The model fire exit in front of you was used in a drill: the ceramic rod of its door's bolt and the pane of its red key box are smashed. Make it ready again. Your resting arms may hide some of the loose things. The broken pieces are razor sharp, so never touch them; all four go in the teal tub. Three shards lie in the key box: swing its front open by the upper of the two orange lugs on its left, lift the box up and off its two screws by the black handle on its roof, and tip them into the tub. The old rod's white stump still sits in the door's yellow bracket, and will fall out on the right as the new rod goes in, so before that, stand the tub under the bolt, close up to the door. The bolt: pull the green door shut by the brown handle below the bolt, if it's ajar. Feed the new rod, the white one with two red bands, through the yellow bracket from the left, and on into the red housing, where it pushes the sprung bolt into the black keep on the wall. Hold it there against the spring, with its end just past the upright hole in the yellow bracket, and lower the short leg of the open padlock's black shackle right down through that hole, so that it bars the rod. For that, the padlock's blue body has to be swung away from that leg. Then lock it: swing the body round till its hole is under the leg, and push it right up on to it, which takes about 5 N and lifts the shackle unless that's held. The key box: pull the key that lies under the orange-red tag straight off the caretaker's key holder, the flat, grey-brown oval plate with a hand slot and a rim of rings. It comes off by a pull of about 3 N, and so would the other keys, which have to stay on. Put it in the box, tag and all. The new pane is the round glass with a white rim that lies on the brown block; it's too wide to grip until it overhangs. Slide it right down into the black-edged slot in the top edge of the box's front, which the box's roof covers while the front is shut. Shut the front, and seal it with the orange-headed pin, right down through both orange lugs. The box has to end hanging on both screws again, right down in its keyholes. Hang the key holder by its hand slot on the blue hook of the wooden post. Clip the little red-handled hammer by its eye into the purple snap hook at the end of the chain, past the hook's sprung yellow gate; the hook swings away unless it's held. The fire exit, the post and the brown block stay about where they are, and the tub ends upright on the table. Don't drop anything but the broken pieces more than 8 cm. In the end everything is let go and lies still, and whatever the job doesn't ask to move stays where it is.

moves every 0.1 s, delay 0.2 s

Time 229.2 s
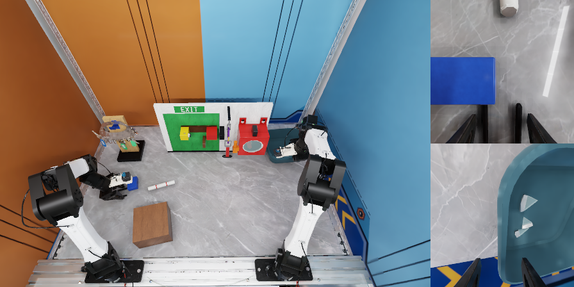C550 R591704397504597525490476596045 L390720360542591507522498402057

R497513504 L490457501
R496509502 L493461502502502501500
R496508501 L511467502503502500500
R495508500 L529475503503502499500
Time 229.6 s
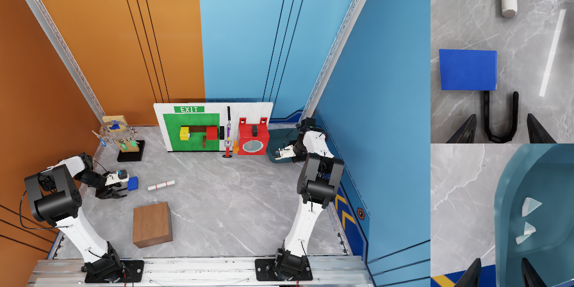C550 R592706399505596526489475596045 L387712360542590507524497403057

R495508499 L531481504503501499500
R495507499 L540488507503500498500
R497505500 L540494510504497496500
R499502501 L540498512505496496500
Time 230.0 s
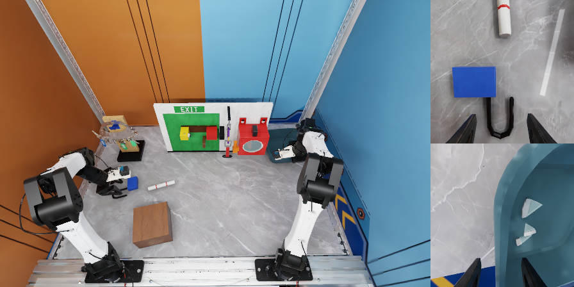C550 R591708398504597526489475596045 L394709361542591506520497402057

L531496513506496496500
L526494516508496497500
L523492516508497497500
L523493515508497497500
